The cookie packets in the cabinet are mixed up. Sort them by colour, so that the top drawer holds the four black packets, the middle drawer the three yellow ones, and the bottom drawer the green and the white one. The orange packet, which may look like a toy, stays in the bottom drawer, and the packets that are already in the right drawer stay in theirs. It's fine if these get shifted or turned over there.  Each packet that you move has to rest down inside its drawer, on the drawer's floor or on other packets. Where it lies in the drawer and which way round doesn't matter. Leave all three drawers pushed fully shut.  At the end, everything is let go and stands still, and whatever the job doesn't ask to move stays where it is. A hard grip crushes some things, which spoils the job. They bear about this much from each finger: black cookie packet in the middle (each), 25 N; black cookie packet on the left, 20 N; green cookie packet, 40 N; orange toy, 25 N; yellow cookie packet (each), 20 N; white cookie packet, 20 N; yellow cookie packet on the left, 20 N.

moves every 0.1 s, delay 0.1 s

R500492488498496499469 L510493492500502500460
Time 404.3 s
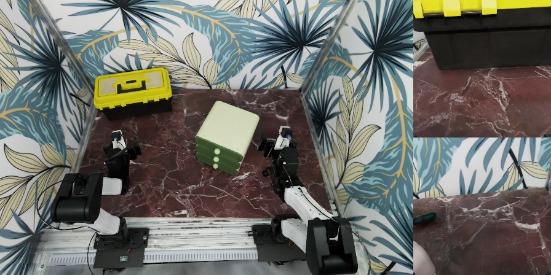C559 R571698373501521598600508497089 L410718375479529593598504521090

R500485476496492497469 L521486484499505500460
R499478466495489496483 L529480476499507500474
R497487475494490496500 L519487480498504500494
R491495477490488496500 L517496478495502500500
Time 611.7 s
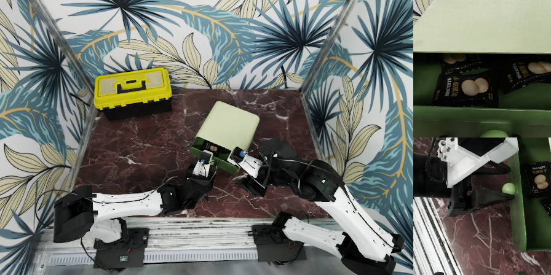C559 R526667315442576528543500590049 L505694341536535587592502461044

R495500502501498503500 L521501519499505499500
R496500502502498503500 L520500517499505498500
R496500502502499503500 L517500511499505498500
R496500503502499502500 L516500509499505498500
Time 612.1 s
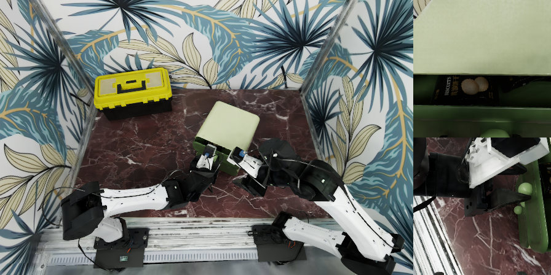C559 R526667315441576527543501590049 L507694346536535586592502461044

R496501503502499502500 L516500508499505498500
R496500503502499502500 L516500509499504497500
R497500503502499503500 L516500510499504497500
R496500503502499502500 L516500510499504497500
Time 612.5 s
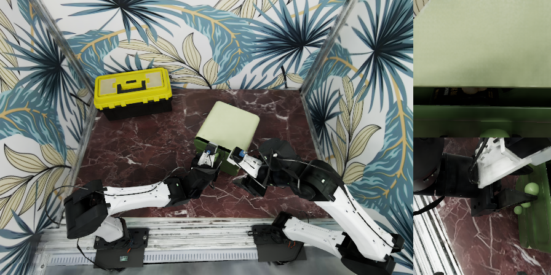C559 R526667315441576527543501590049 L508694348536536586592503461044

R496500503502499502500 L516499510499504497500
R496500503502499502500 L515499507499504497500
R497499503502499503500 L513499505499505497500
R497499503502499503500 L512499503499505497500
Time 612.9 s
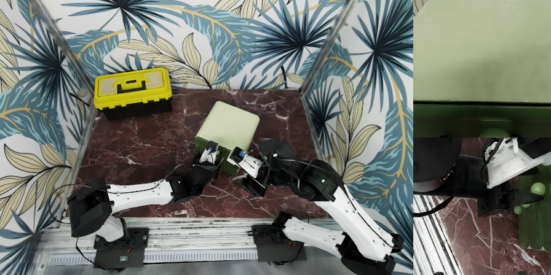C559 R526667315441576527543501590049 L509694350536536586592503461044

R496500502502499503500 L512499502499505497500
R496500503502499502500 L512499502499504497500
R496500503502499502500 L512499502499504497500
R496500503502499502500 L512499502499504497500
R497499503502499503500 L512499502499504497500
R497500503502499503500 L512499502499504497500
R496500503502499502500 L512499502499504497500
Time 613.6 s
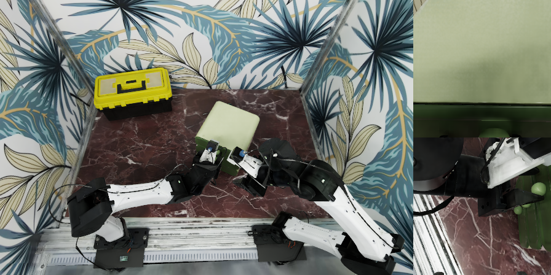C559 R526667315441576527543501590049 L510694350537536586591503460044

R496500502502498502500 L510499502500503497500
R496500502502499502500 L507498502500502498500
R497500503502499503500 L504498502
R496500503502499502500 L503497502
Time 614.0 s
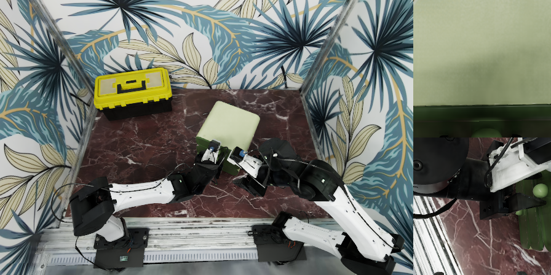C559 R526667315441576527543501590049 L512695350539537585591501458044

R496500503502499502500 L503497502
R496500502502499502500 L503497502
R497500503502499503500 L503497502
R497500503502499503500 L503497502
R496500503502499502500 L502497502
R496501503502499502500 L501498501
R496500503502499502500 L501498501
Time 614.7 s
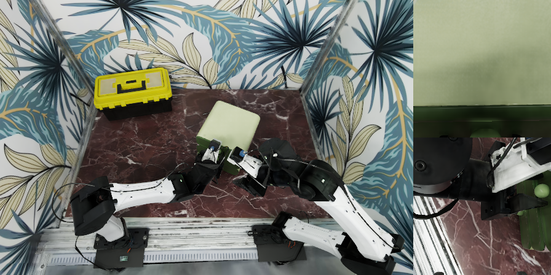C559 R526667315441576527543501590049 L512695351539537584591501458044

R497500503502499502500 L501498501
R496500503502499502500 L501498501
R497500503502499502500 L501498501
R496500502502499503500 L501498501
R497500503502499503500 L495498489
R496500502502499502500 L489498478
R496500503502499502500 L481497466501502499500
R496500503502499502500 L471496459501503499500
R497500503502499502500 L464495459501504499500
